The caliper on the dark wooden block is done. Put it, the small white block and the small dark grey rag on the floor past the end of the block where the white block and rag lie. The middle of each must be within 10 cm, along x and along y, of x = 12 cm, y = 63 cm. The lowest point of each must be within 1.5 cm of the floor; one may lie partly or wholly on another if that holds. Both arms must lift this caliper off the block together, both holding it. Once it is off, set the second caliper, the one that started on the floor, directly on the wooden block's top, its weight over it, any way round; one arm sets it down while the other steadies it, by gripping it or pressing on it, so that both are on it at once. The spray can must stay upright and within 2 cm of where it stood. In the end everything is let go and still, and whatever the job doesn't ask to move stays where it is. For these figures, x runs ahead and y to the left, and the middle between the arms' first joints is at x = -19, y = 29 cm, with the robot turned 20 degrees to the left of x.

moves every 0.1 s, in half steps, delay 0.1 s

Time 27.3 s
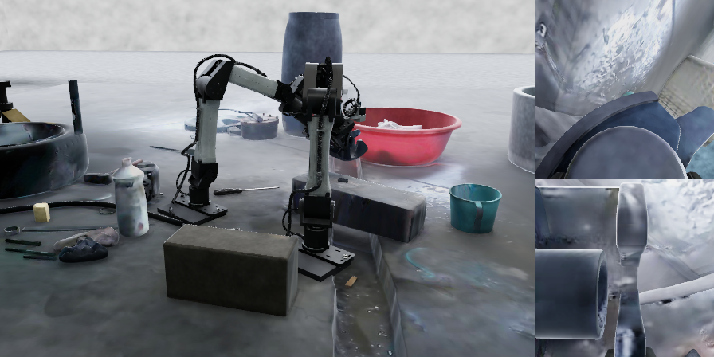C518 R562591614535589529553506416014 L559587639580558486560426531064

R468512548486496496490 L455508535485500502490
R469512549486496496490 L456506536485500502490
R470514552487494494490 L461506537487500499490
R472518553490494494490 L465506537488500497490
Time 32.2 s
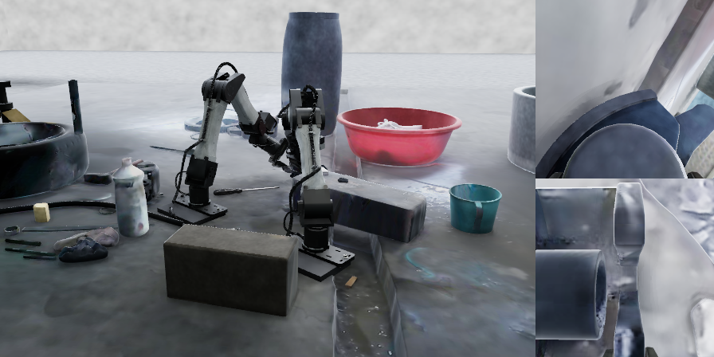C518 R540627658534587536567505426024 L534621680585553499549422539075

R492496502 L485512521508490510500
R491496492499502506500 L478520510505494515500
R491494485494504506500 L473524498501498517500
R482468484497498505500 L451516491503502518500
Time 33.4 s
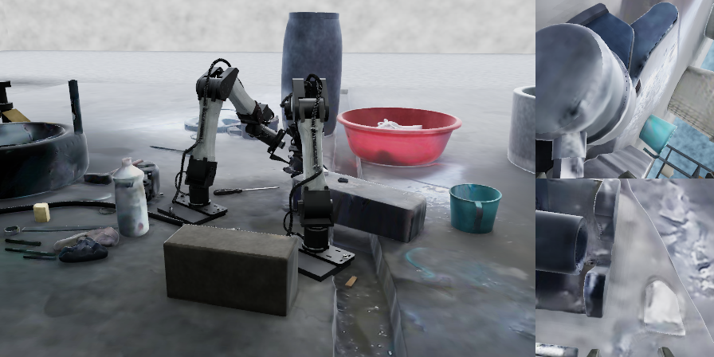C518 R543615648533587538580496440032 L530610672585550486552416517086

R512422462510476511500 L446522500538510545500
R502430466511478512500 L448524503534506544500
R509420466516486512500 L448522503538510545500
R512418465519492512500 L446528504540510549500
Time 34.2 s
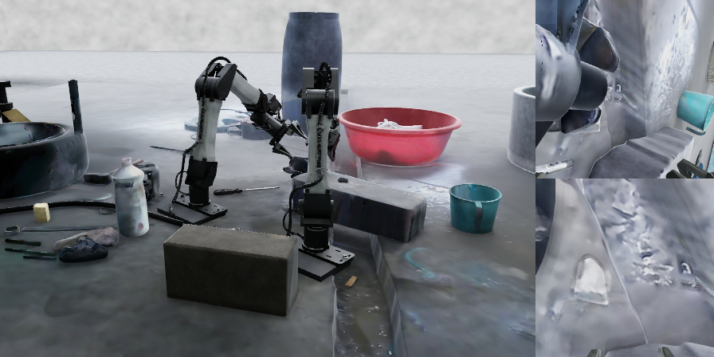C518 R555606630531587538584493446032 L533603665579559482556419480086

R510448438517492511505 L450524486556516554500
R511454436517492511505 L451526477558516555500
R510456435516492512505 L450528467558518555500
R509454440517492511500 L448532463558518555500
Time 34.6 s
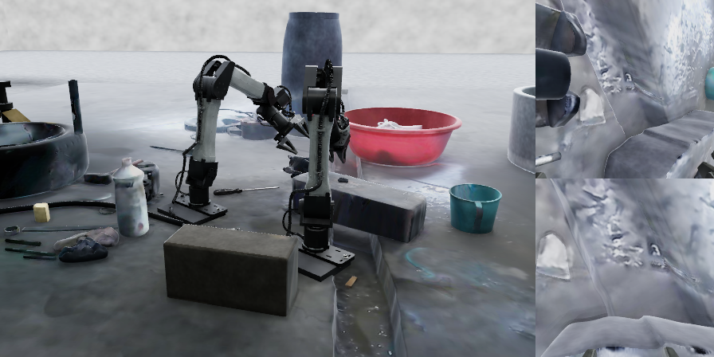C518 R561604617532587537584492446037 L537599656572567482555429455086

R508456441517492511500 L445540463560516556495
R506460438515490510500 L441548466558516558495
R506462438515490510500 L438554466560516559500
R507464436515488510500 L435560469560514559500
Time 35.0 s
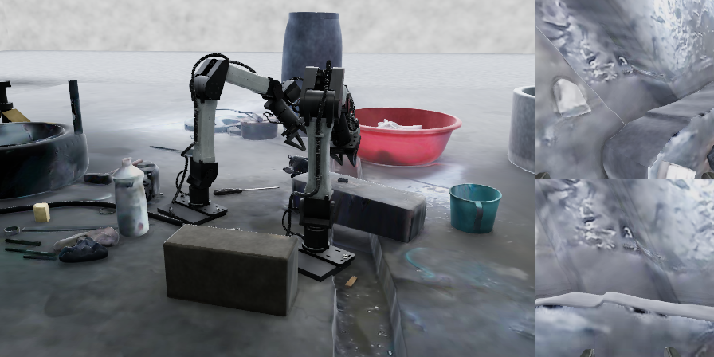C518 R567602604532587537583492445038 L542596641565574484547444432082

R504466437514488511505 L434558473561514557500
R501468437513486510505 L437552477562514552500
R500470436513486510500 L439548488559512549495
R499472433513488510500 L441542496557510545495
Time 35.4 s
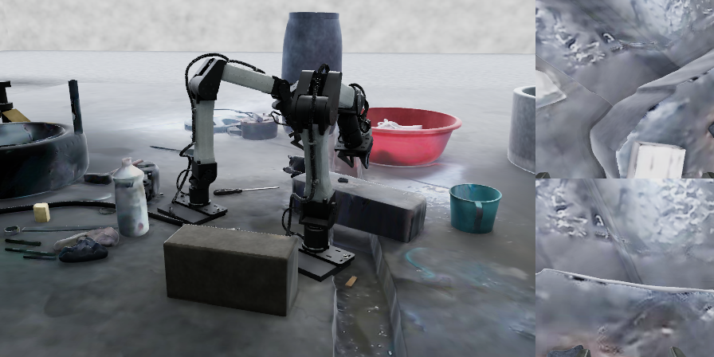C518 R573601591534586537583492445043 L545597625557581485535460416081

R500474436513490510500 L442538511555504541500
R501472442515492510500 L444532522555502537500
R496474453515492510505 L447526536553498533500
R494474461515494510505 L452522543552496530500
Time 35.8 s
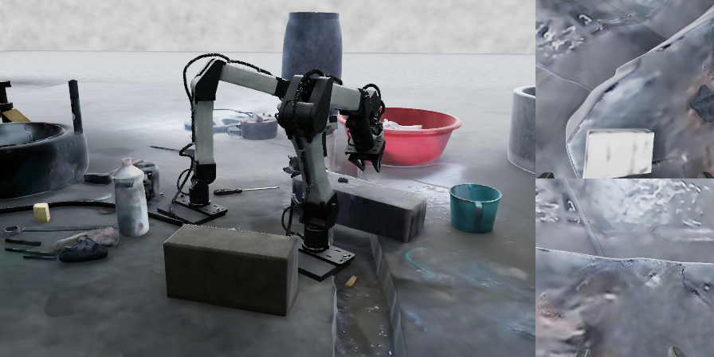C518 R579600579535586537581491443044 L545599613550585486525470408077

R489476472515492510500 L453518553550494529500
R488476478516492508500 L455516557550494526500
R483476485516492508500 L455520561549492528500
R482474491516492508500 L454524563549490528500
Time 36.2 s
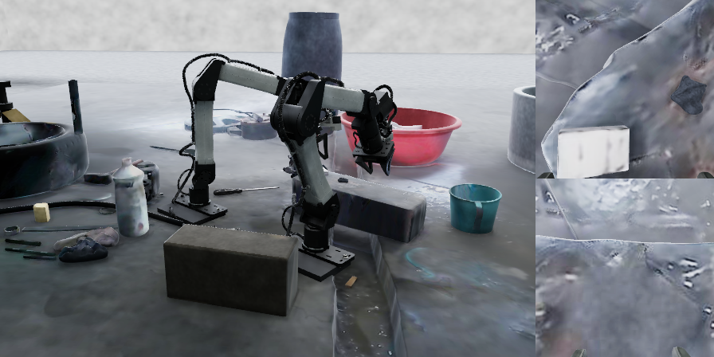C518 R583599571535587535580492440047 L546598608549586487519475405077

R480474497517492506500 L453524565546490529500
R479476499517492506500 L453526568546490529500
R478474501517492506500 L455526569544490527500
R477474502517492506500 L459528566545490526500
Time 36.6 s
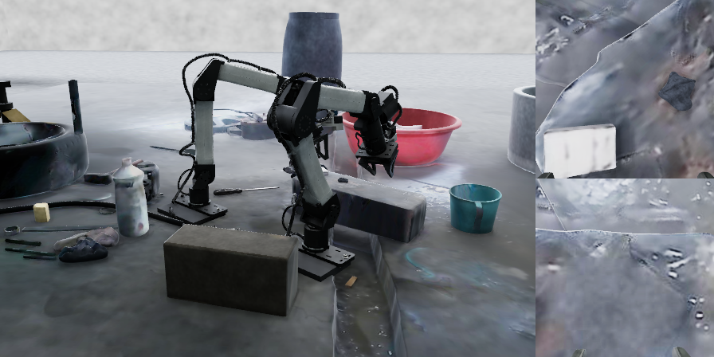C518 R584599568536587535580492440047 L546597606548587488516478404077

R476474509517492506500 L458530568542488526500
R479474508517492506500 L456532574542486526500
R480474506517494506500 L458532580542484526500
R481474505517496506500 L457532581542484526500
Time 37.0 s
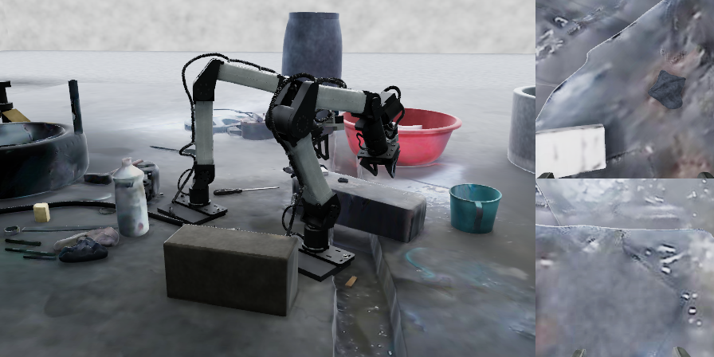C518 R585599566536587535579491440047 L546597604548587488514480403077

R479474508518496504500 L457532581541484525500
R478474512518494504500 L457532581541484525500
R476474516518494504500 L459530578539484524500
R475474517517494506500 L466526570536484522500
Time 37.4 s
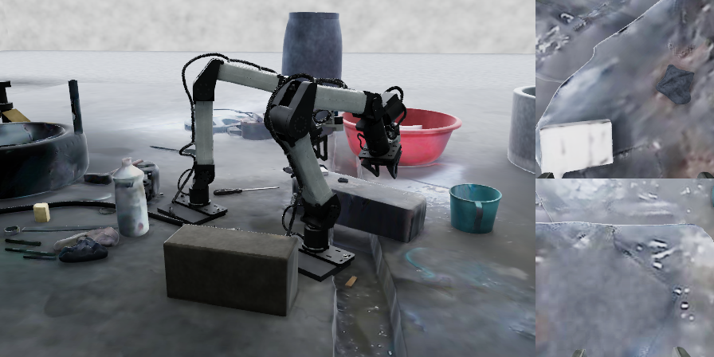C518 R586599564536587534579491439047 L545598605545589491514483402077

R475474517517494506500 L472522565532484517500
R475474517517494506500 L481512557529486511500
R479474518517494506500 L489504548525488506500
R485480517514496504500 L493502538521490504500
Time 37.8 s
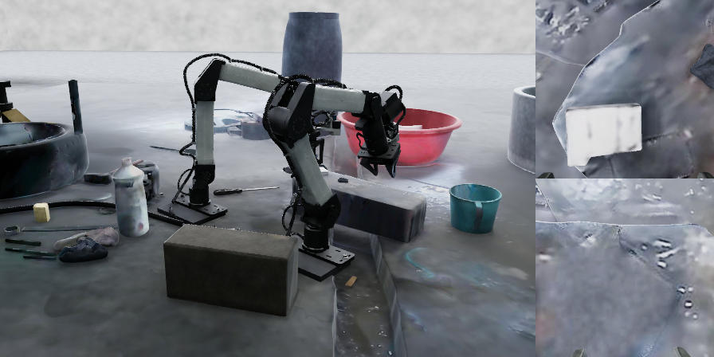C518 R584598565535586537580493440047 L542601609539592498517491402077

R492486514510498504500 L495500530516492501500
R497488508506500501500 L498500522512494500500
R501488506 L499500516509496501500
R504488505 L500500507
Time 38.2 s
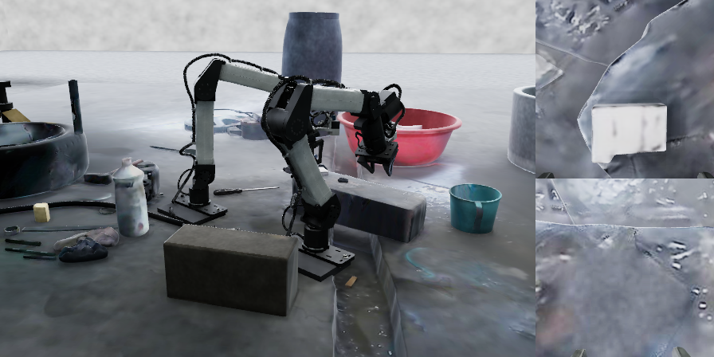C518 R582597566532585541581498441047 L541601612537593505520497402077

R505490503
R503496502
hold
L502500497
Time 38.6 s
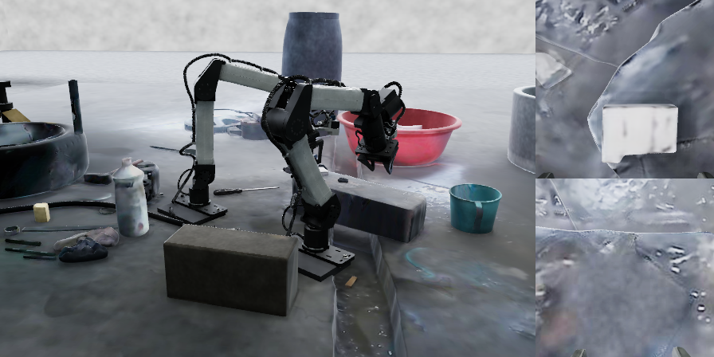C518 R582596567533585542580498440047 L541601614537593508521500402077

L502498497
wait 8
L498502499499498502500
L497504498
L509520496497498508500
L525534494497498512500
L528546494497498517500
L520550491497500517500
L506542490498500515500
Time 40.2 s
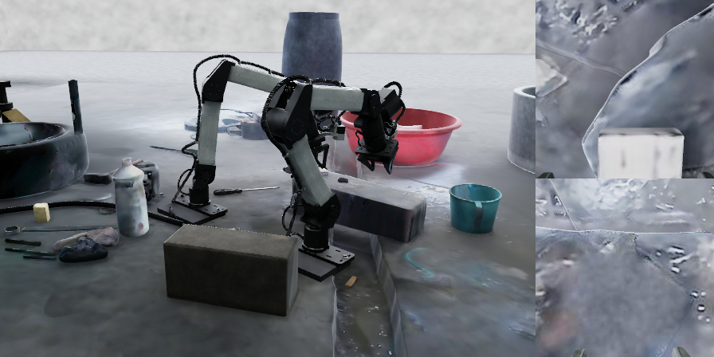C518 R582596567533585542580498440047 L545606614532594507521500402077

L502532489497500512500
L498524492498500511500
L496522491499498509500
L494520491499498509500
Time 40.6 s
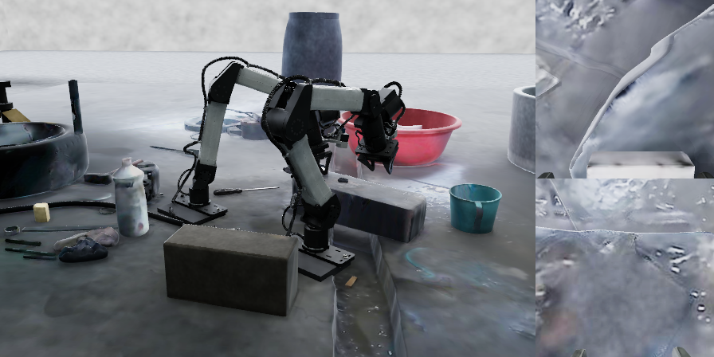C518 R582596566533585542580498440047 L546611614528596506520500402077

L494520491499498509500
L494518491497500508500
L492520490497500508500
L494520491497500508500
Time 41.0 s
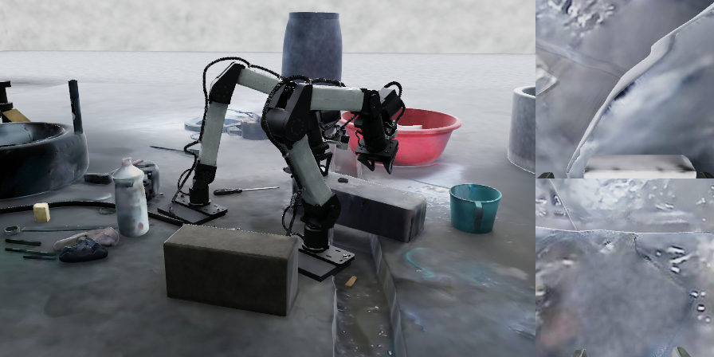C518 R582596566533585542580498440047 L546611614527596506520500402077

L494520491497498508500
L494520491497498508461
L494520491497498508461
L491518499502498508480
L490518501502498508487
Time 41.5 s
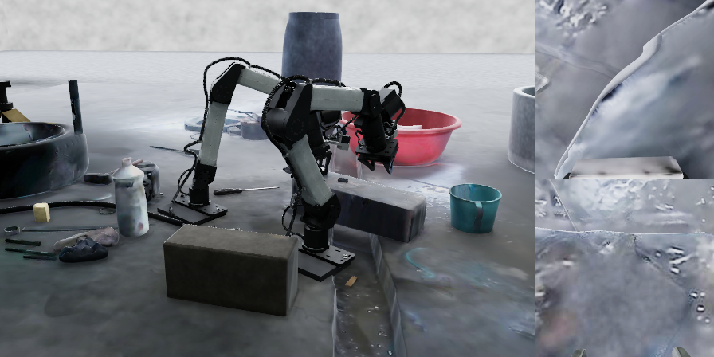C518 R583596567533585542580498440047 L547612612527596504520498402052

L490518501502498508487
L490518501502498508487
L490518501503498507490
L490518501503498507490
L490518501503500507490
L490518501503500507490
L491500504503502499490
L490480508504502493490
L473468528505494492490
L458454549506488487490
L444440564507482485490
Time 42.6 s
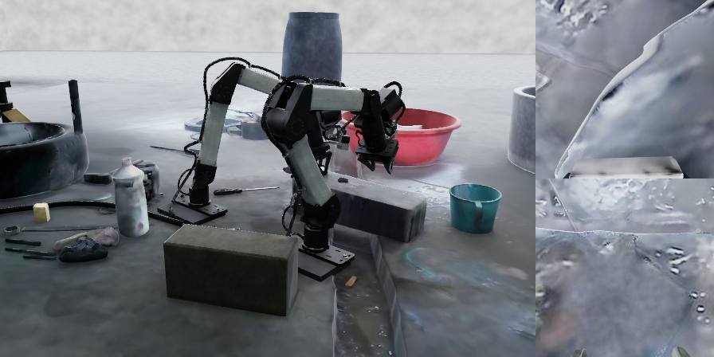C518 R583596567533585542580498440047 L546611613527596504521498402052

L439444580507476485490
L439456580507476488490
L436476573506478494490
R501500498 L436484573507478497490
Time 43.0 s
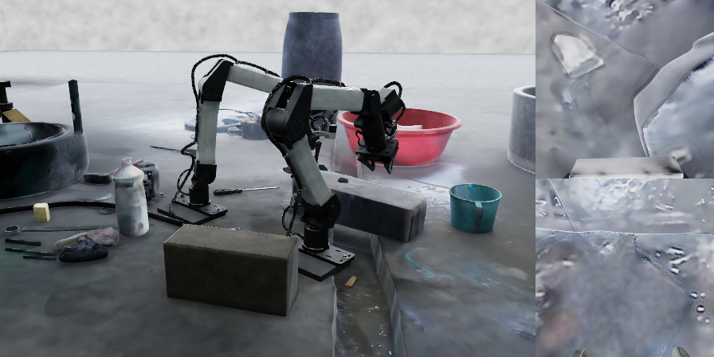C518 R583596567533585542580498440047 L538606625530595510534499406052

L437482574507478497490
R501500498500502500500 L438478572508480495490
R491500511503498499500 L440478574509478494490
R482502524503496499500 L442480575509478494490
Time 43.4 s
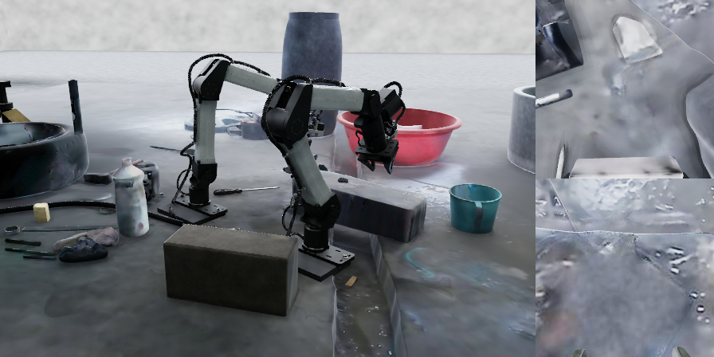C518 R583596567533585542580498440047 L530607637526595515547500412052

R475502532504494498500 L446480575510478492490
R458506545503488499500 L452486576511486490490
R447512552502482501500 L459492573512492489490
R439516556500478500500 L466494573513498487490
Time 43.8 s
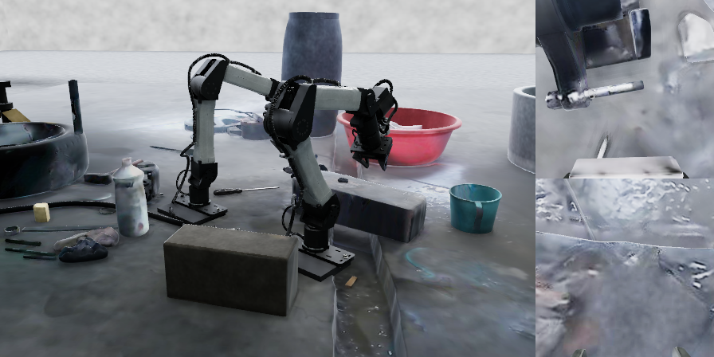C518 R578595573531583545584498446047 L521609649523596519559502419052

R442520548499480502500 L469502573514502485490
R450524539498484503500 L472510572514504485490
R456528534495486504500 L473520570511504486490
R463528526495490504500 L477528568510504487490
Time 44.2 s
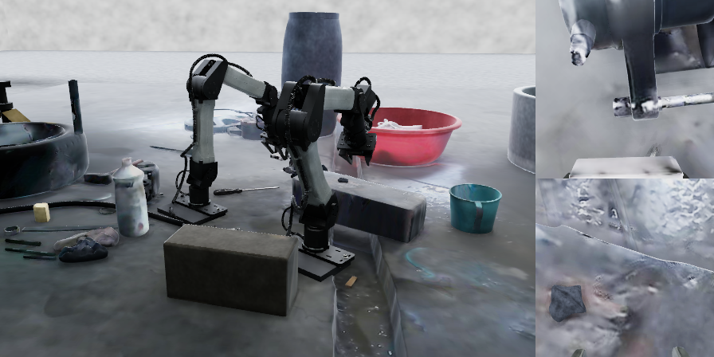C518 R569595582525583551591497459047 L514612661523595523563504422052

R466526521495490504500 L478538566507504488490
R472524515496492502500 L475548562505504492490
R475522513496494502500 L473550559504504493490
R478522510496496502500 L473548559505502492490
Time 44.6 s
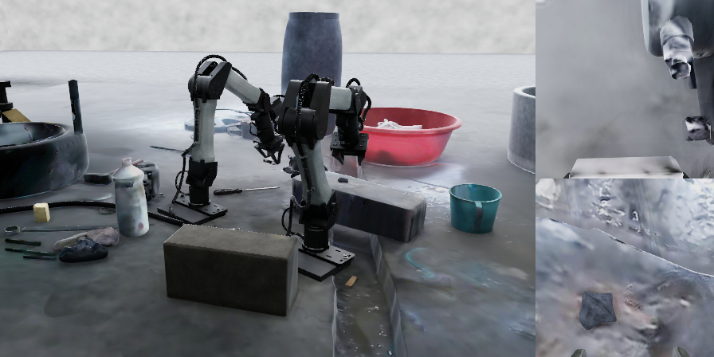C518 R564596587521583552594498466047 L508620671522594525565504424052

R481522507496498502500 L478540550505502492490
R485520505496498502500 L478540531501502494490
R486520503 L482536514498502496490
R490520501 L488526504
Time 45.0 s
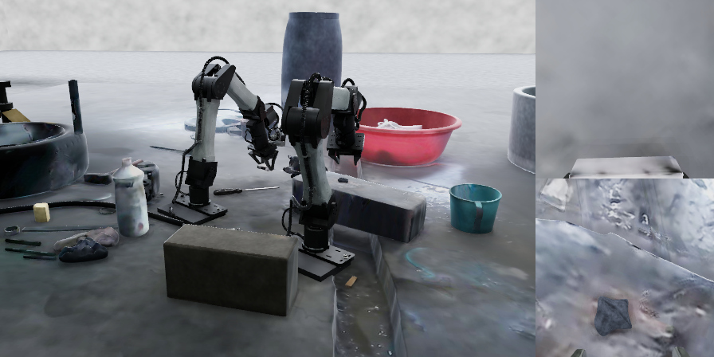C518 R562597589519583552595498469047 L502628677521595524567504426052

R487520502496498502500 L492522502496504495490
R487520502 L493522503495504497490
R487518502496496502500 L495524504495502497490
R488520500495498504500 L495522504495502497490
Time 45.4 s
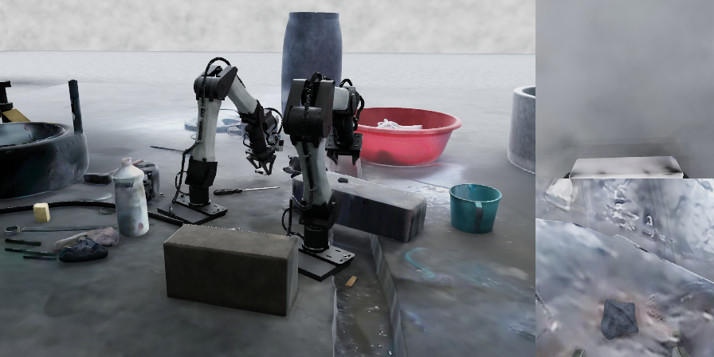C518 R560597590518583553595498470047 L500633678518596521567503426052

R490518496 L500512504
R490516496 L503506507499504494490
R492514495 L504506505499504494490
R492514495 L505506503499504494490
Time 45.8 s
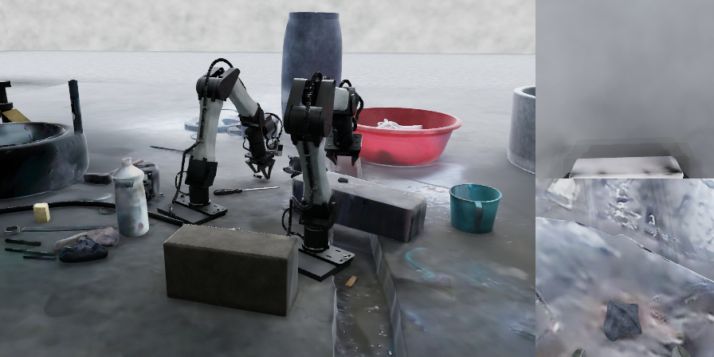C518 R560598591518583552596498471047 L499637677516597517568502426052

R493514496 L504504505499504494490
R493514496 L506502506500502493490
R494514494 L506502506501502494490
R496510495 L506502506501502494490
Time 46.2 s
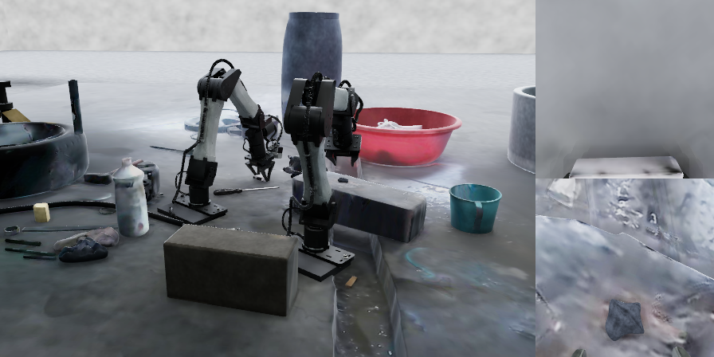C518 R559598590517584552596498471047 L499638677516597516568501426052

R498504499 L506502506501502494490
L506502506501502494490
L506502506501502494490
L506502506501504494490
L506502506500504496490
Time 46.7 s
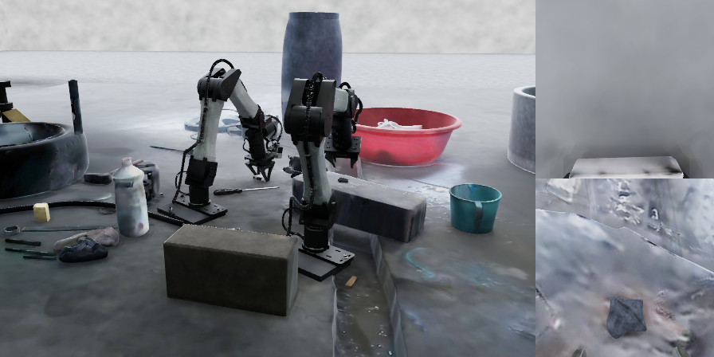C518 R559599590517584551596498471047 L499638677516597516568501426052

L506502506
L504500505
L504500505
L504500505
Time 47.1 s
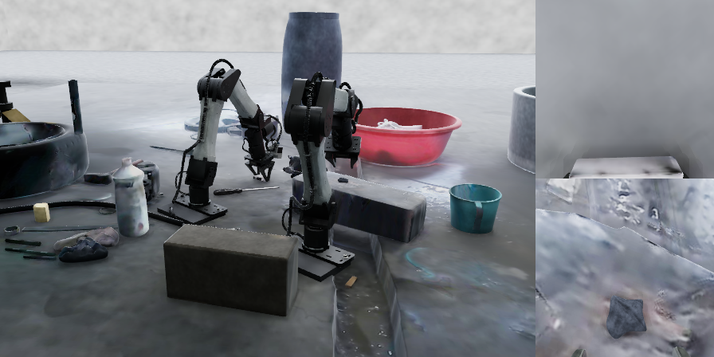C518 R559600590517585551596498471047 L499638677517597515567500426052

R500498504501496498500 L504500505502500497516
R499498506502492497500 L504502505502500497516
R502518515493492500500 L504500505501500498512
R506538520486490503500
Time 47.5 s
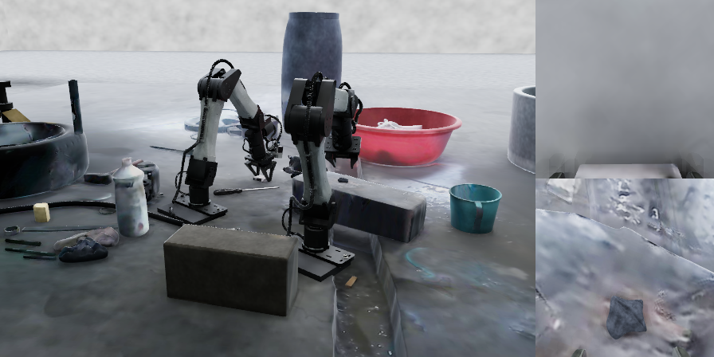C518 R559600590517585550596498471047 L499638678518597516567500426066

R506550520481492505500 L498500496
R505540519485492505500 L498498496
R503522518491494504500 L501472498505502496500
R504512517494494501500 L503448499510504492500
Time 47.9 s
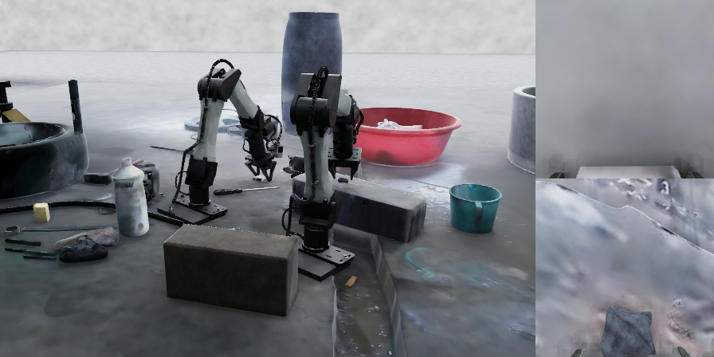C518 R560610591512591539596499473047 L500638678519597517567500426066

R504502517497494501500 L484426499514500490500
R503506511 L462406500516496489500
R501508510496496502500 L434412497511492490500
R500512507496496502500 L416434488504490493500
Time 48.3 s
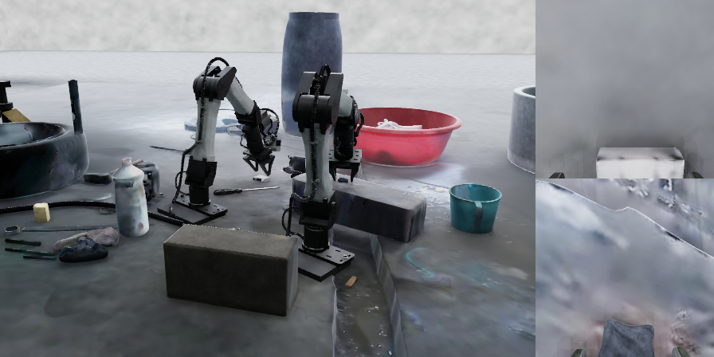C518 R560611593511592538596499473047 L497631680523595523568501427066

R500514507493496503500 L412458476497490498500
R500514504494496501500 L411468468494490499505
R500514504496496502500 L416464469497492498505
R498514503 L419458471499492497500
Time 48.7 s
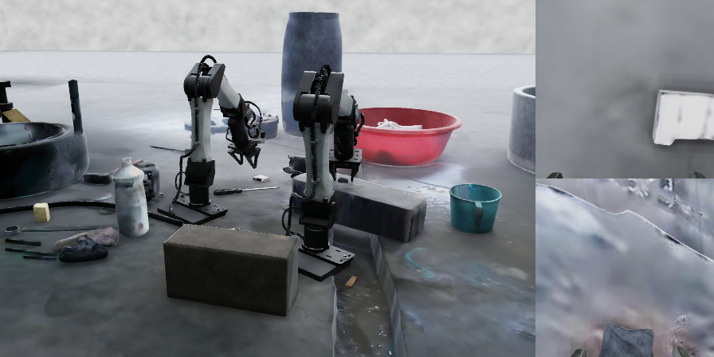C518 R560611593511592537596499473047 L483626680522595524574500433069

R498514503496496502460 L418458473499492497500
R498514503496496502460 L421458472498492496500
R503514499496498500471 L424462471498492496500
R504514500496498500471 L423462469498490496500
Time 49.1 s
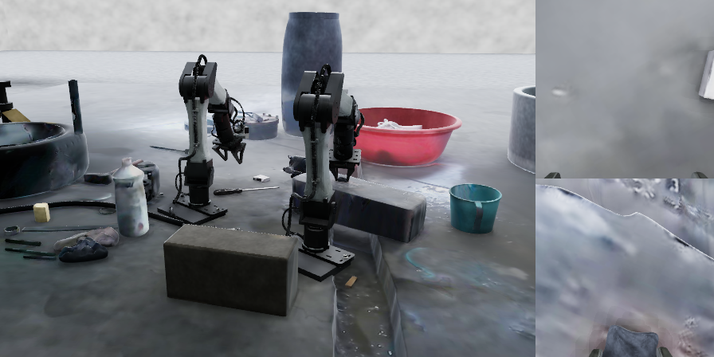C518 R559612594509592538597501474030 L469621680521594526580499439070

R506514499496500500471 L425460470498490496500
R506514499 L426458471498490496500
R502492504503506495490 L426454471500490496505
R499470506511512493490 L428446472505488496505
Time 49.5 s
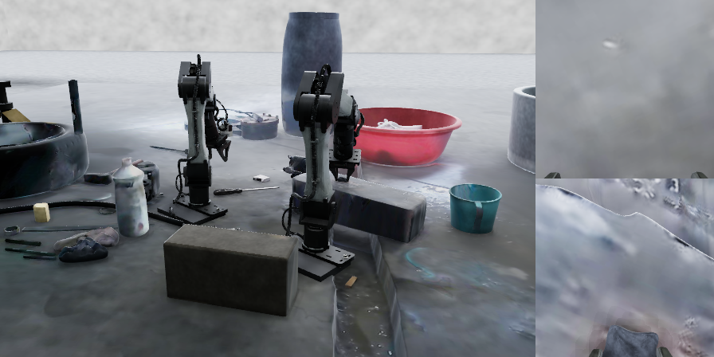C518 R559612594509592537597501474030 L454619678520595525585496447071

R496454510518516490490 L432440477510488495500
R482450529518512490490 L438438471512488496505
R470450548516510493490 L444442461510488495505
R460458565512506496490 L447446453510486495500
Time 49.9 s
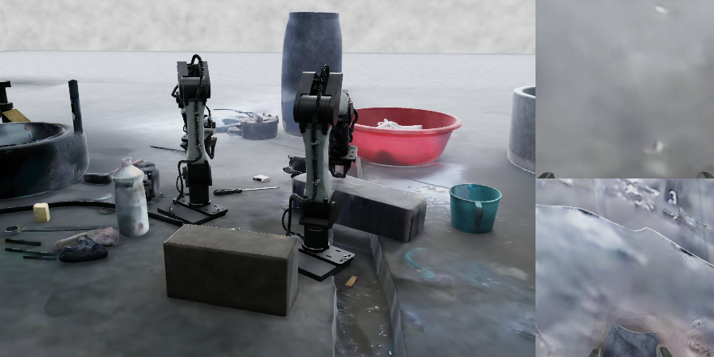C518 R556609596512590541596500472030 L441616675519594528590495457078

R461462575508508498490 L450450443510486495505
R461472575506508499490 L454456434510486495505
R458480571503508499490 L461464426506488494500
R456482567502508501490 L465472420504488493505
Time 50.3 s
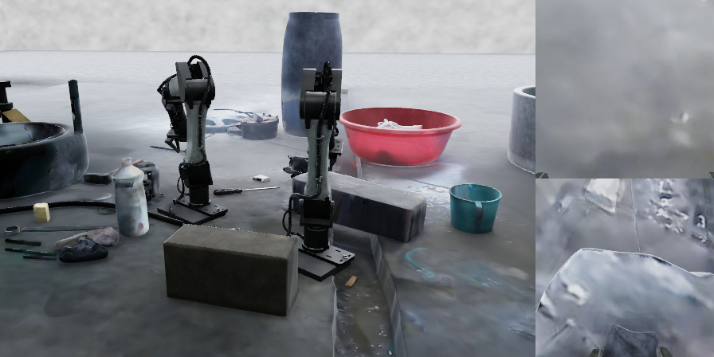C518 R547607607511590542597500474030 L429610669515592536595497468084

R455482569502508501490 L469476417504488493505
R455484564500508500490 L472478419505488492500
R456486562497506501490 L477476420507488493505
R457488558497506501490 L478474422507486493505
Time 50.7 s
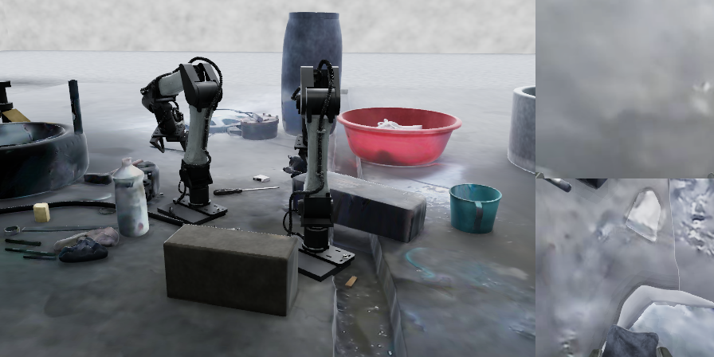C518 R537606619509590543597502475030 L419607658512591540598496480089

R458488556496506500490 L482476423507484493500
R458494556496506500490 L490476421510482495500
R459498559498506499490 L498476423513480498500
R462504557498506499490 L504476425514478500500
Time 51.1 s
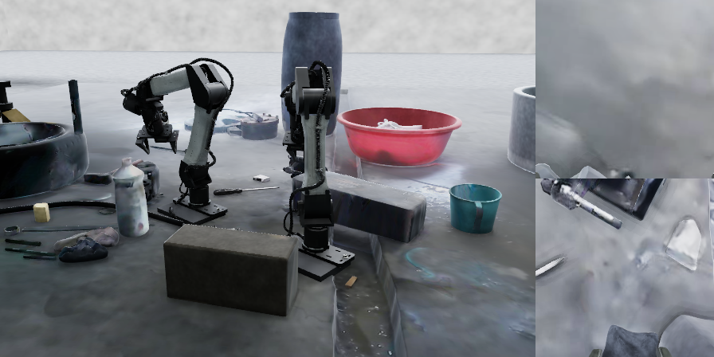C518 R528607631508590543597503476030 L410604647506589544600496494092

R463512555498506499490 L512480427514478500500
R462518557498506499490 L516484430513478498500
R463522555499506497490 L521488433512478500500
R463530552498506496490 L523488444512480500500
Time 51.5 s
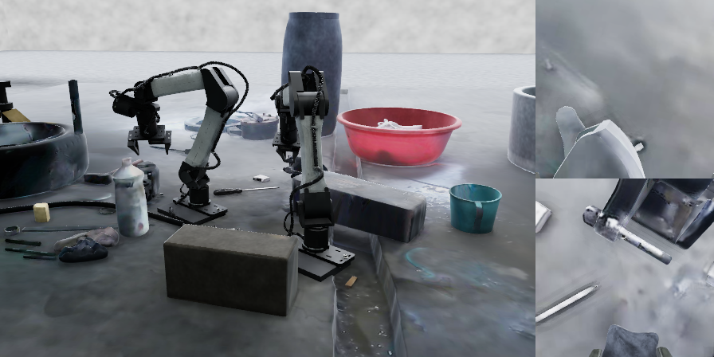C518 R520611642506590543597505476030 L405602634495587550599499512092

R464536551498506496490 L526490455512484500500
R468540548498506496490 L526490462510486499500
R469540549498504496490 L527492472508490498500
R469540554 L528494477508492498500
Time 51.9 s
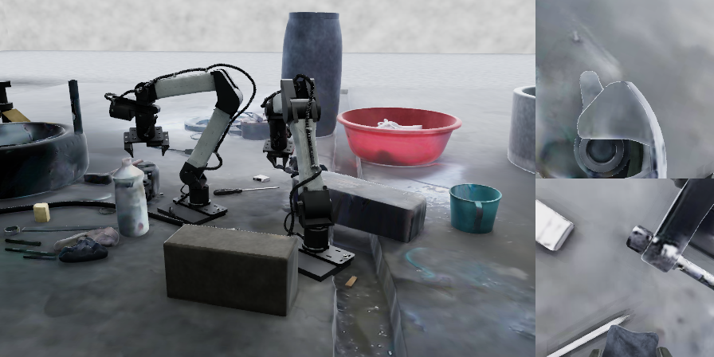C518 R512619650506591541597504476030 L403600625486585551597500525092

R470534552 L528494485508494498500
R475534541 L530494490508494498500
R481532531 L529494495508496498500
R491530518496504495490 L531494496508498498500
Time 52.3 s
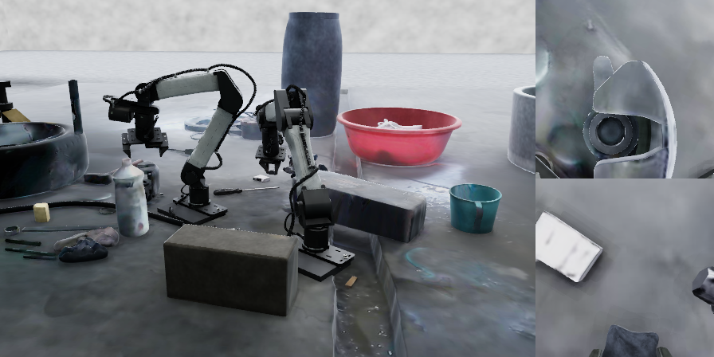C518 R506627658506591542597504477030 L403600620482584551595501531092

R499530509492502495490 L530494497508498498500
R504518500492502495490 L531494503507500497500
R506516499493504493490 L529496502507498497500
R507516497493502493490 L526496500507494497500
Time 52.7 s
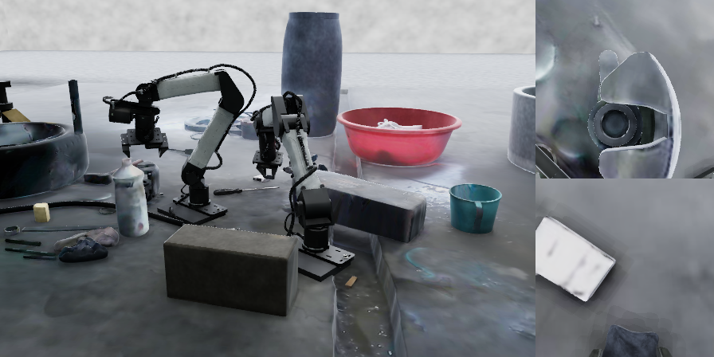C518 R504632661506591540597504477030 L402600618480583552594501534092

R506516499494502494490 L526496500507494497500
R508518495492502495490 L527496505507498497500
R509516494492502495490 L529494511507500497500
R509514494492502495490 L529496511507502497500
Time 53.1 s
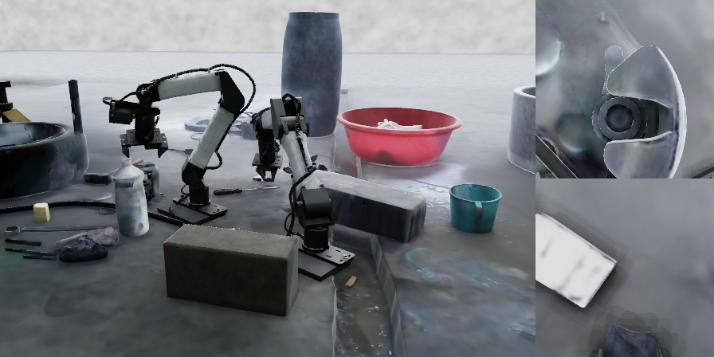C518 R503634662507592539597503477030 L402600617479583551593502536092

R508514491492502495490 L528496512507502497500
R509514489492502495490 L529496511505500496500
R509514489493502496490 L524496510505500496500
R508512491494502494490 L516496508
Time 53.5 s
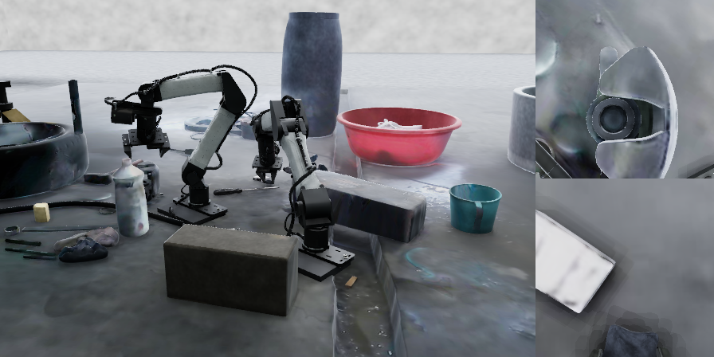C518 R503636662507592538597502477030 L404600617479583552593501536092

R508510491494502494490 L508500505
R508510491494502494490 L503502502
R510510492494502494490
R510510492494502494490
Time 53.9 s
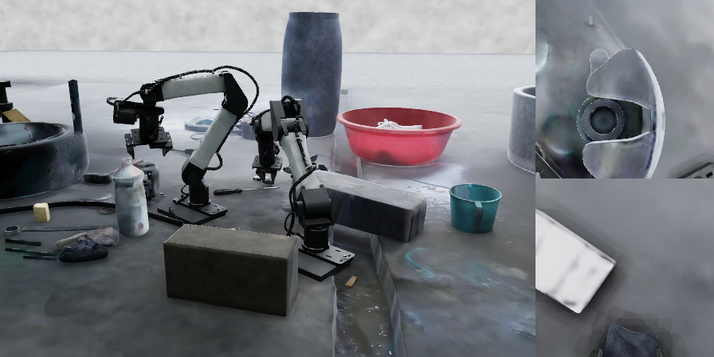C518 R503637661507592538597502477030 L406599618480582553593499536092

R510510492494502494490
R508506491493502496490
R506500494
R505498496
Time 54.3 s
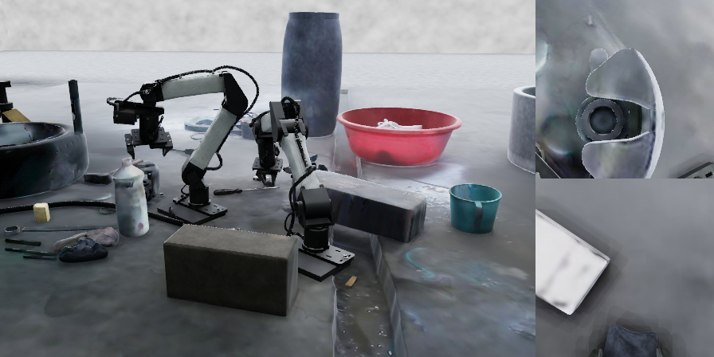C518 R504638661508593536597500476030 L406599618480582553593499536092

R504498498
hold
hold
hold
